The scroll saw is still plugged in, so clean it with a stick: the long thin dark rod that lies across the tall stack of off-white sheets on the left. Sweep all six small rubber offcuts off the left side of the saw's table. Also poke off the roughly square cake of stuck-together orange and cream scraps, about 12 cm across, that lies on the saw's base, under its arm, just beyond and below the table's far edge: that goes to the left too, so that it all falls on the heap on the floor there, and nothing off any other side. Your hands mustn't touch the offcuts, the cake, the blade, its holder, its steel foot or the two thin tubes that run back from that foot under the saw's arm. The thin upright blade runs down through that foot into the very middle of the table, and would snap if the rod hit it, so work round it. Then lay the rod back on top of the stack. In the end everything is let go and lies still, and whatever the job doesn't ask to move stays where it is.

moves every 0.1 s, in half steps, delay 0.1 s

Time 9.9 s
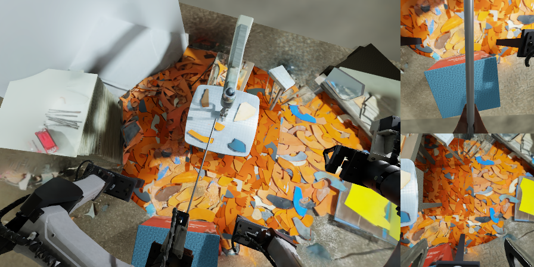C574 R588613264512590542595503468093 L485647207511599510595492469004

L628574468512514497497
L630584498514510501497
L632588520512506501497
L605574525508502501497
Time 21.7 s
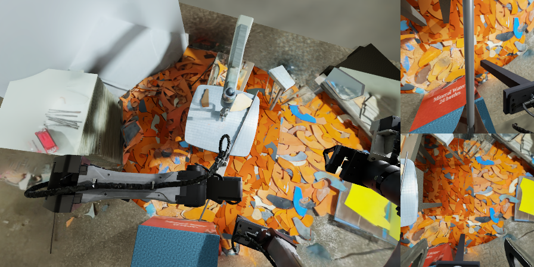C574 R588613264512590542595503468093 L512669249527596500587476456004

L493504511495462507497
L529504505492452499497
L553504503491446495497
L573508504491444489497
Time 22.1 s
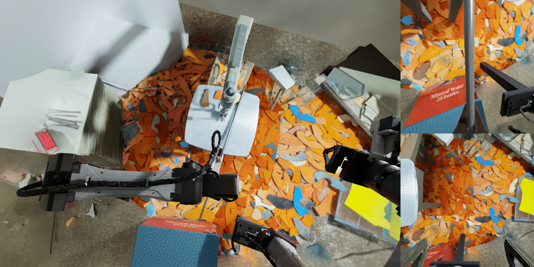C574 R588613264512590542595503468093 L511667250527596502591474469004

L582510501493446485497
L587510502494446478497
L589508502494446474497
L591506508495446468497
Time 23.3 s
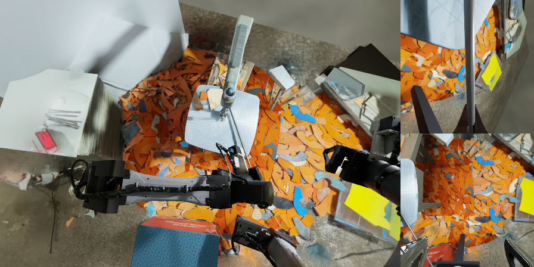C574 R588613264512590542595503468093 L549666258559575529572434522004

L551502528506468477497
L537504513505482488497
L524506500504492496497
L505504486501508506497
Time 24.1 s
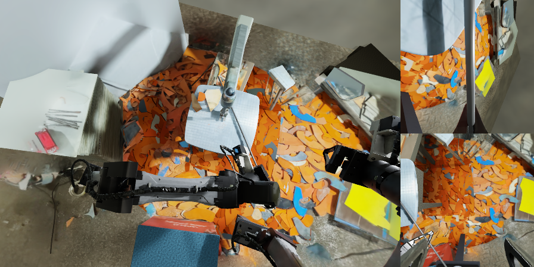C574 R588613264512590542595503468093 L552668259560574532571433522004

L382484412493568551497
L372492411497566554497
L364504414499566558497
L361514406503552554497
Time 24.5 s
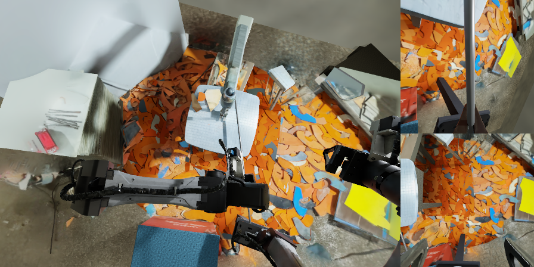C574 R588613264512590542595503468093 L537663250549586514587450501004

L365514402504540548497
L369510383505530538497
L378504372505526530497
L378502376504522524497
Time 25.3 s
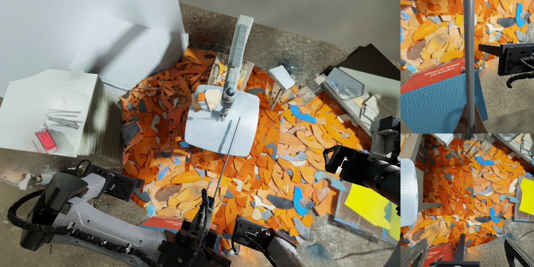C574 R588613264512590542595503468093 L500664214525597502591477464004

L375500477505518510497
L382502503505518508497
L385504516505518506497
L390508528505518506497
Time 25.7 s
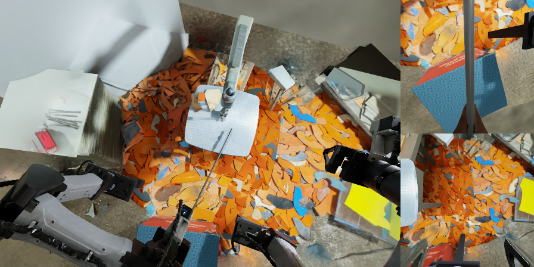C574 R588613264512590542595503468093 L481664211523597500586480454004

L398508531503518506497
L413510536503520506497
L423512541505520508497
L430514546505520508497
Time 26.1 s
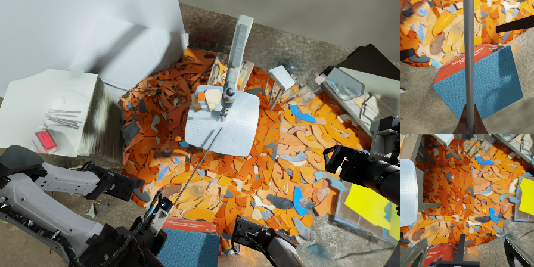C574 R588613264512590542595503468093 L467664216523597498582480446004

L432514548505518508497
L442514545505512508497
L453510540505508506497
L470510527505504508497
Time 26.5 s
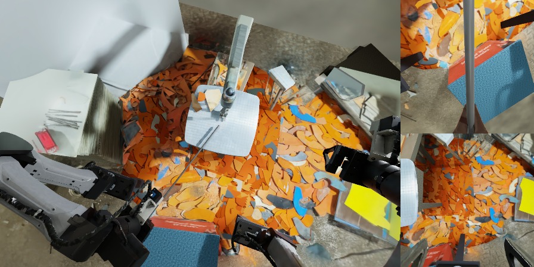C574 R588613264512590542595503468093 L458665223523597496577479440004

L481510516505502508497
L487508509505502508497
L489508507505502508497
L489508507505500508497
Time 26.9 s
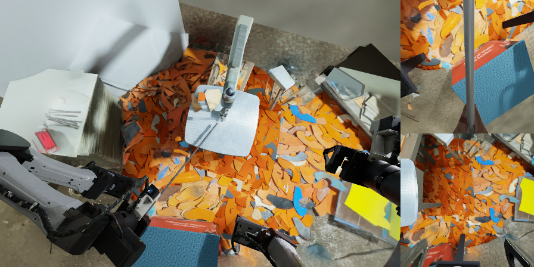C574 R588613264512590542595503468093 L456665225523597496577479439004

L488508505505500508497
L490508505505500508497
L492506503503500506497
L494504503
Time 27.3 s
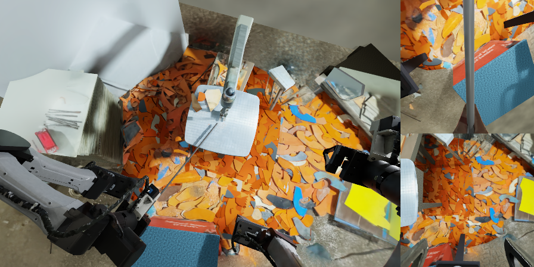C574 R588613264512590542595503468093 L455666226522598497577481439004

hold
hold
hold
hold
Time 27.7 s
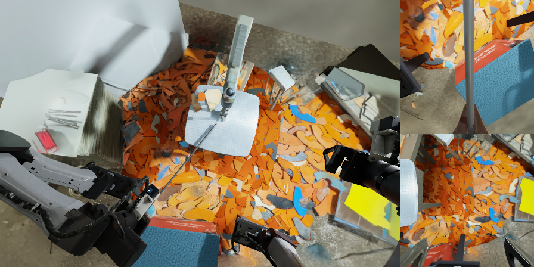C574 R588613264512590542595503468093 L455666226520598498577483438004

L496506502505502510497
L490512503510504519497
L491514511514506527497
L495508514515506529497
L499502530506508520497
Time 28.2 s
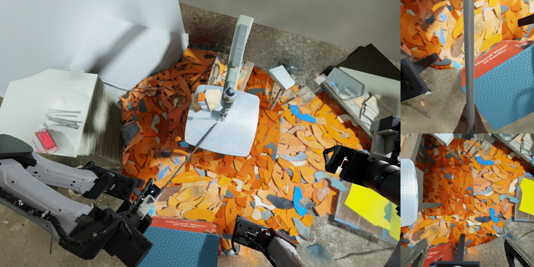C574 R588613264512590542595503468093 L454668228512599505577494437004

L498500542501510512497
L495496551497510508497
L491498555497512506497
L495500555496512504497
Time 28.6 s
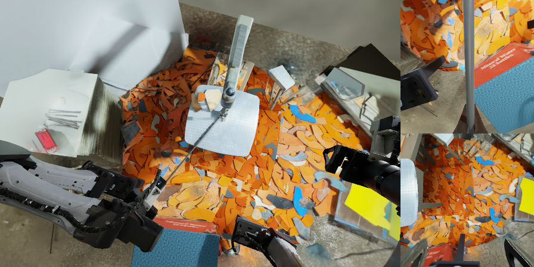C574 R588613264512590542595503468093 L456668236507599507577499436004

L499500556496514504497
L517500555496512502497
L531500555496512502497
L543500554498508502497
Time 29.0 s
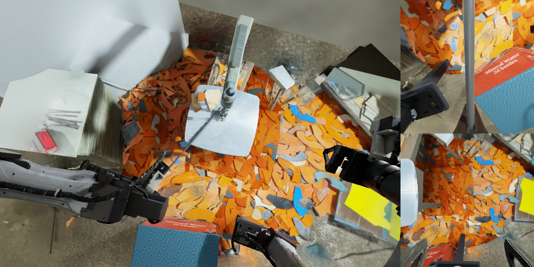C574 R588613264512590542595503468093 L457668246506600506576500435004

L555498553498504500497
L563494530498490498497
L565492510496480496497
L568492478496472496497
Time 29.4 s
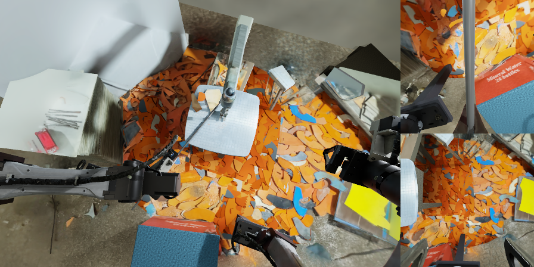C574 R588613264512590542595503468093 L464669255503600507578502437004

L571492460496462496497
L574492449496458496497
L573492445496458496497
L574492449496456498497
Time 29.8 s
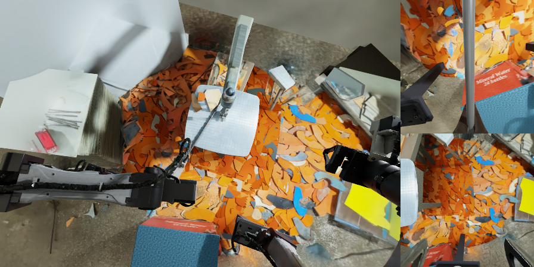C574 R588613264512590542595503468093 L474669250502600507586502448004

L574492453496456498497
L574494457496452500497
L571494460496450500497
L563496464496446502497
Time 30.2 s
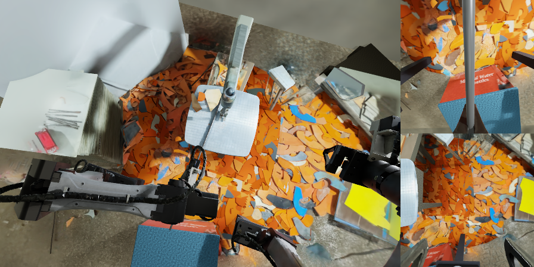C574 R588613264512590542595503468093 L488669243502600506593500464004

L557496467494444503497
L514498473494450503497
L472500476494458503497
L414502480497474506497
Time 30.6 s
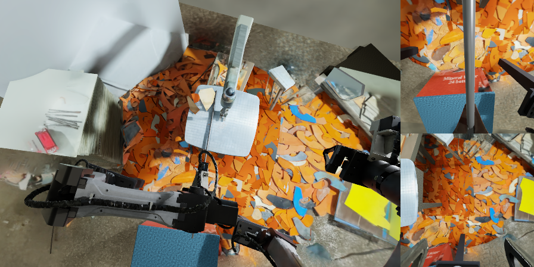C574 R588613264512590542595503468093 L497669239503600506599498483004

L382496481497484506497
L371478475496488504497
L379466471498492500497
L405464466498498500497
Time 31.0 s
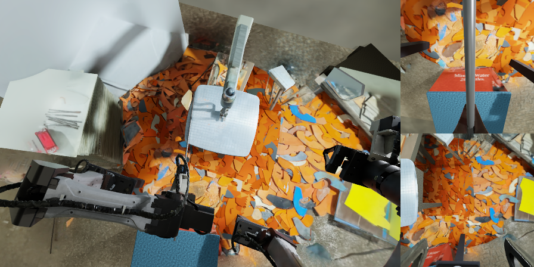C574 R588613264512590542595503468093 L479669237500600506599501487004

L425466469500502500497
L456478482
L473490492
L484496499
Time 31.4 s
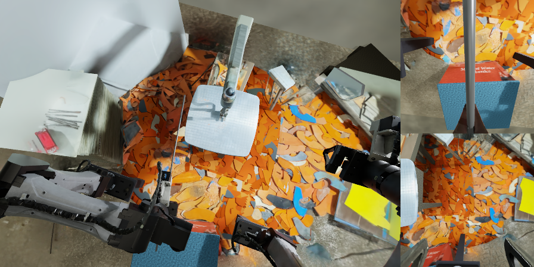C574 R588613264512590542595503468093 L470664232502600505599499484004

L486496501
L488496501
L490496499
L492496499
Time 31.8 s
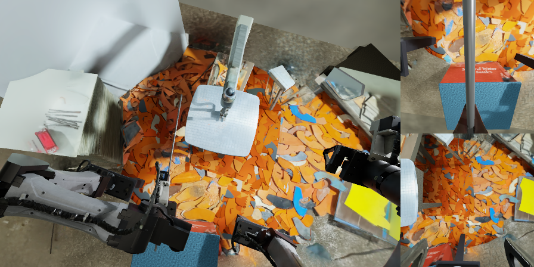C574 R588613264512590542595503468093 L469664232501600506599500486004

L496498500
hold
hold
hold
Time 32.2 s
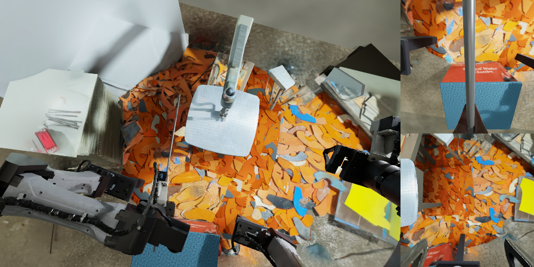C574 R588613264512590542595503468093 L468664232500600506599500487004

hold
L481492494496514502497
L463484487494526505497
L428462478488548503497
L401444471482568504497
R492502501500488498500 L393438471480580502497
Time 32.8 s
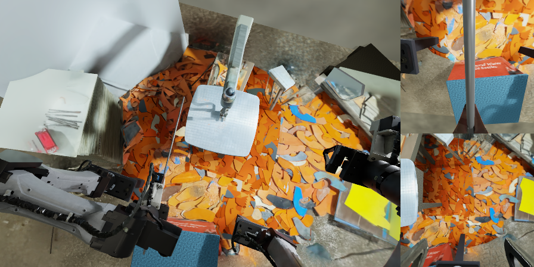C574 R588613264512590542595503468093 L462660230501600503597499474004

R484504501500476496500 L397440475480584502497
R474510498499462494492 L420458485484582501497
R465514495499450494492 L441470491486578501497
R455516492501442492488 L472482501488572499497
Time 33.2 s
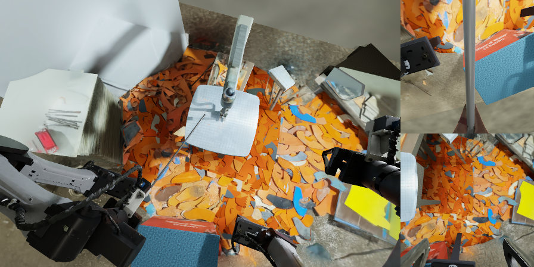C574 R587614263510591541597500477088 L448650228504600492580492440004

R449514491503434490492 L493488507488570495497
R445516489503430488488 L516496517489566493497
R445516491505426488492 L530500525489564489497
R443518491505424490489 L541506534491560487497
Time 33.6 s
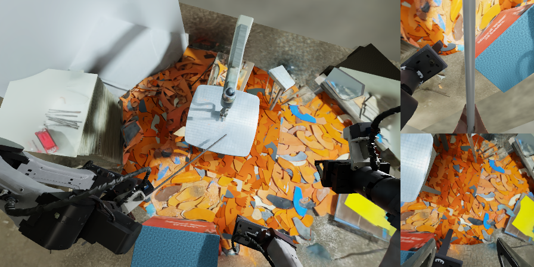C574 R581617260503591542600495505073 L446649231501599487560489421004

R443520491505424490493 L550512540493560487497
R441522491507424489490 L559520549499558486497
R439522491507424491494 L563522557501558486497
R441524491509424491491 L568524566505558486497
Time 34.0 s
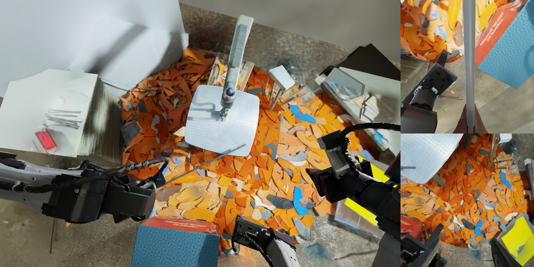C574 R575621258494591541592489538060 L451651240500599486542487410004

R443522493511426493494 L571522574507560483497
R443526493511426493492 L572522582508562481497
R443524495513424493495 L571518592512562479497
R444528499513424493494 L567510600516564478497
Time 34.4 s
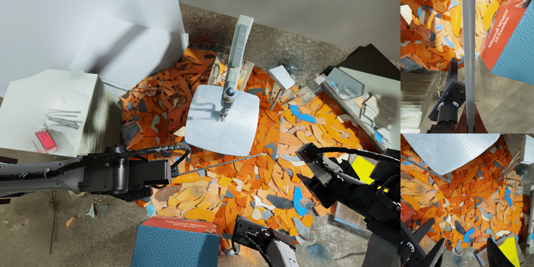C574 R569626256485591540573483566050 L458655252497599488522488403004

R446530499514426495500 L564506605518566478497
R450532500514428497500 L556498605520562476497
R452532502514430499500 L548496604522558476497
R454532504514436501500 L539492579516542478497
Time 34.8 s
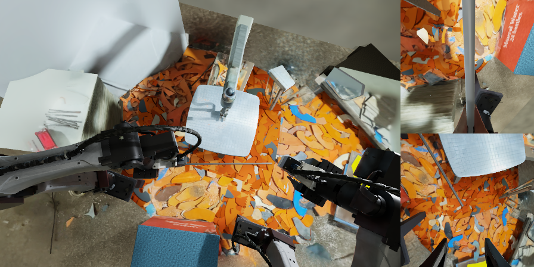C574 R564631255477590537547477585046 L463658268500600494498494400004

R456534504510440501500 L537490557511530483497
R464530501504456504500 L535490535507520485497
R470526499501468506500 L536490523505512486497
R478516496499480508500 L534492517503508486497
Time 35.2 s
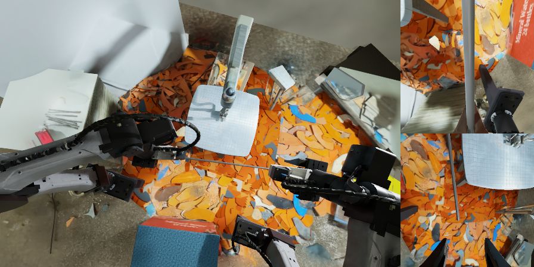C574 R561636256471590534523473593046 L463658275502600498486499401004

R479510494499488508500 L533492515503506488497
R481506494499492510500 L531492513503504488497
R479504494497494510500 L531492513503504488497
R479504492497494510500 L529492511501502488497
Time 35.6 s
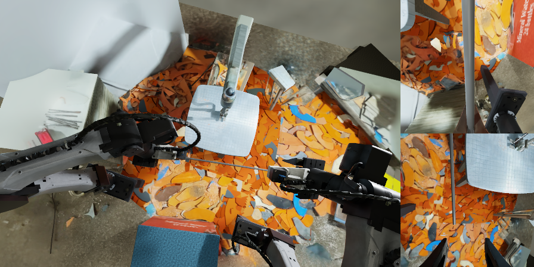C574 R561637257470589533518471594046 L465657276503600499483500401004

R481504492497496510500 L521496508499502492497
R483504491497496508500 L512498501
R487502493497498506500 L506500495
R491500495 L501498494
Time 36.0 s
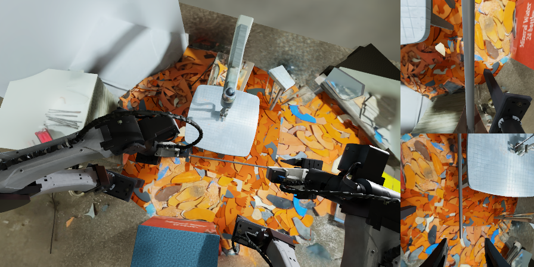C574 R560637256467589533518472594046 L468657277507600501483502402004

R496500496 L500498496
hold
hold
hold
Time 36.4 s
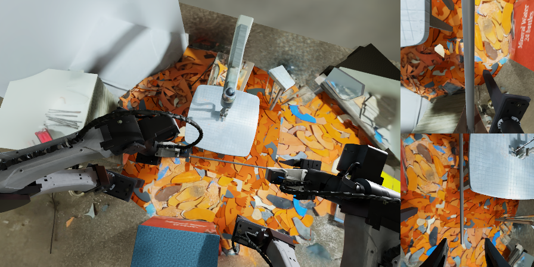C574 R559637256465588532518473595046 L468657277508600499482501402004

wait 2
R500510504
R499520508500504498500
R493536513502506498493
R489546517504506496493
R490542521506506495488
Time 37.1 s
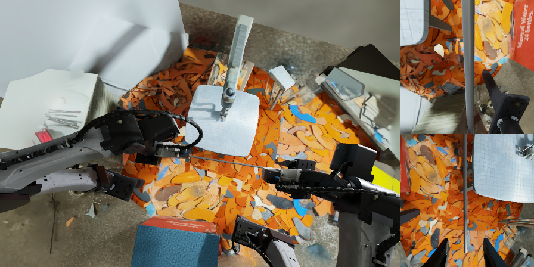C574 R557642255464589529517476596041 L468657277507600499482500402004

R492534525507506493491
R498522524509506493492
R502516518507504493500
R507506513507504493470
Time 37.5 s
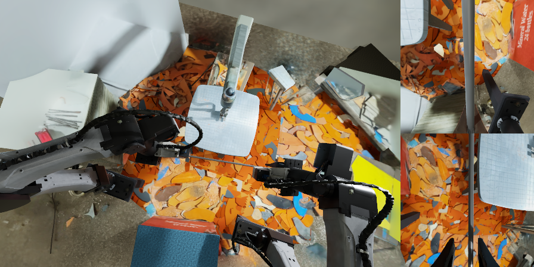C574 R553649257462588528516477596029 L468657277507600499482500402004

R509500511507504493472
R511498509505504493490
R511498507505504493495
R510498505503506494495
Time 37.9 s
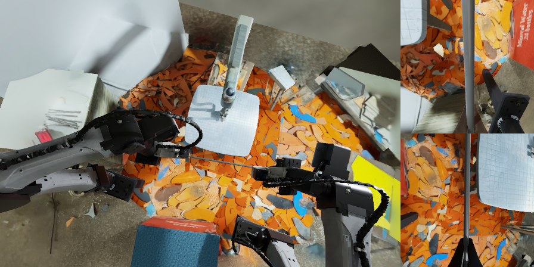C574 R553649257462588529516476596006 L467657277507600499482500402004

R510498505503504494495
R510498505503504494495
R511498507503504494495
R511498507503504494495
R509498507504504496495
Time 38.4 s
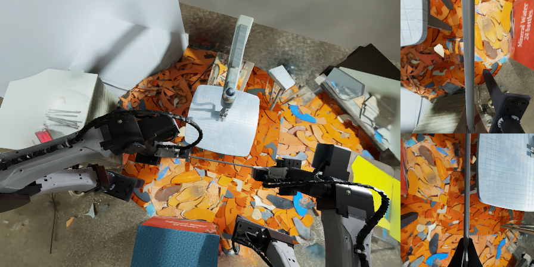C574 R553649257463588529517475595006 L468657277507600499481501402004

R507500505
R505500506
R504500504 L498500496
R504500504 L500500496
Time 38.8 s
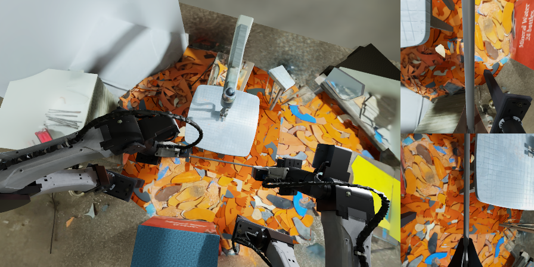C574 R553649258464588531517474595006 L468657277508600500481502402004

R504500502 L500500496
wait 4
L500500496500498500535
L500500498500500500534
R496500498 L500502498500502500523
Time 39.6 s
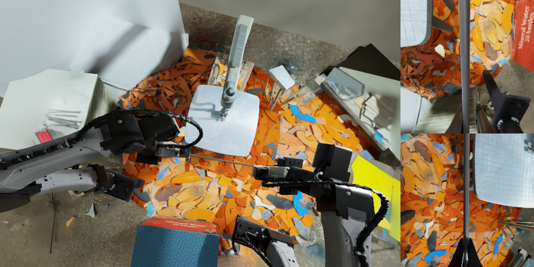C574 R555649259467589532517473595006 L468657277508600499484501401026

R485498493497496508495
R483498491497496508495 L496502502504506502500
R485498491497496508495 L496502504504506502500
R485496493499496508495 L492490503502506504500
R488498495499496508495 L486478499501504506500
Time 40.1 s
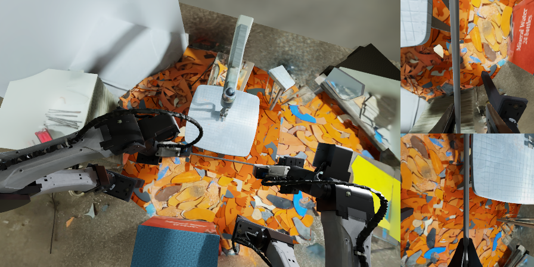C574 R555649259469590532517472595006 L468656277509600499485500401037

R490498497501496506495 L484446499500500502500
R494498499 L482422502500496500500
R507498509510498501495 L472412519501482490507
R518498518520498500495 L459414534502466480507
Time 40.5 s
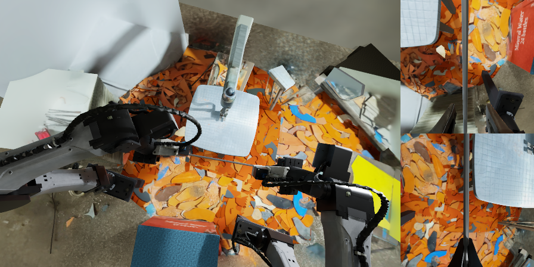C574 R554649258466588531517473595006 L469647277511599500485501401039

R545494532538506501495 L439428558504444474514
R568484542554510501495 L432436570505428469510
R583464549569514506495 L425444583504418476515
R585444551579512509495 L424450589502414480510
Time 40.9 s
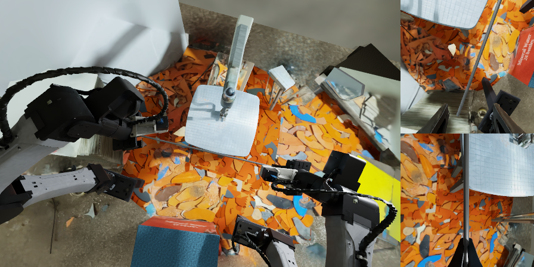C574 R561650260466582546526461589006 L458635288524597509516506401056

R581428549582508515495 L424454593500414482515
R576418543580506519495 L420458594501414484510
R586414540576504521495 L416458596501414484514
R596422536569504526495 L415458600502414482510
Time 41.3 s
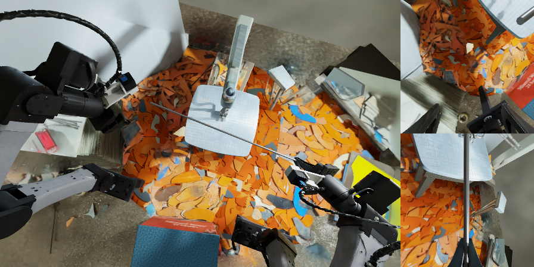C574 R576644265467558575540437566006 L442626304525594525561505421075

R616436536558504521495 L414464596502420482513
R632440538553504513495 L416466590506426481509
R648450543546506500495 L436472570507446487508
R656464542537506493495 L455478552509464491500
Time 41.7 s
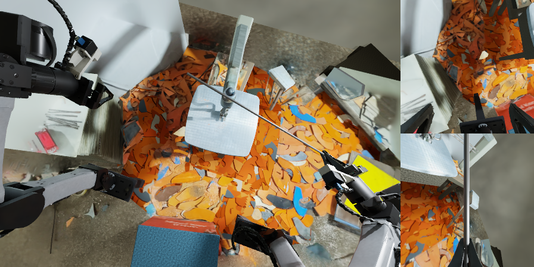C574 R596640269467532589554429546006 L426620317518591537589501454091

R661484546529506485495 L479488534506482495500
R665498551522508480495 L490496523504490496500
R664512556518510472495 L498498520504496498500
R664518562513512469495 L500500518
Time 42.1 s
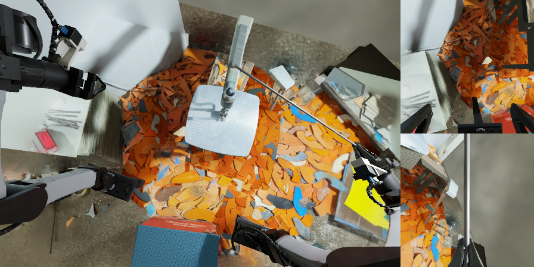C574 R621641276472521594553422533006 L422618321516590540593500463093

R661522570515512461495 L499500516
R657526576514512455495 L499500516
R646536585515514446495 L499500514
R639540594517514440495 L499502510
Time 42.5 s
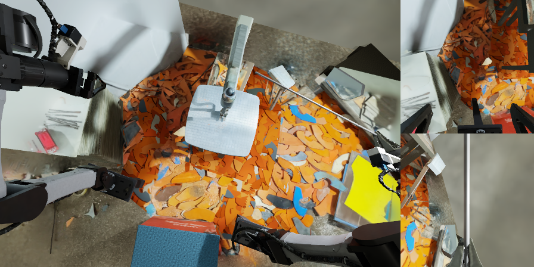C574 R645647287477517596539411525005 L422618322516590541593500464093

R616542608518512436495 L499500506
R601540617522510434495
R577536616524510436495
R562532611525508438495
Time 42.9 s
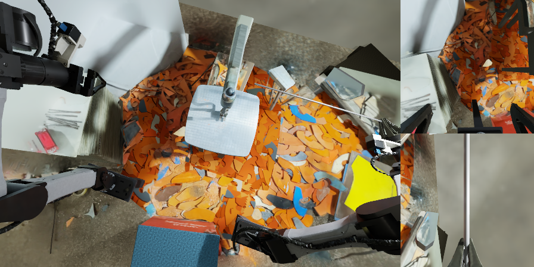C574 R661657302481513597514402516005 L422618323516589542593500464093

R544520584520508452495
R534508563515508465495
R527496534510510479495
R526492520507512485495
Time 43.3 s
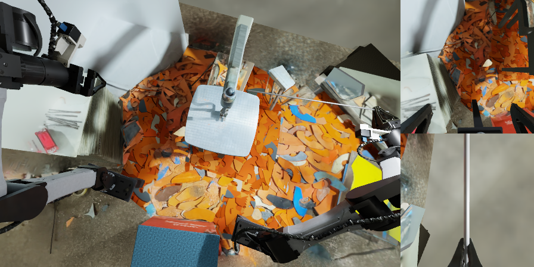C574 R664663315480509598495400508005 L422618323516589542593500464093

R525494512505512490495
R523498512503512492495
R523498512503512492495
R523500512503512494495
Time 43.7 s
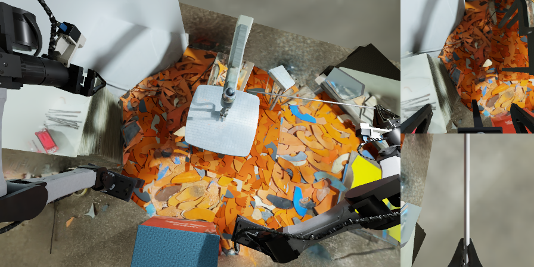C574 R665662315480508598492401506005 L422618323516589542593500464093

R521502510501512494495
R515502507500510498495
R507500505
R502498504
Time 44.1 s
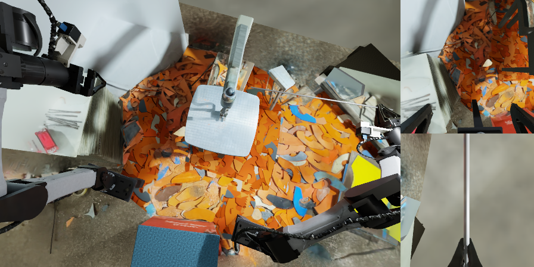C574 R668662316485508599489401506005 L422618323516589542593500464093

hold
hold
hold
hold
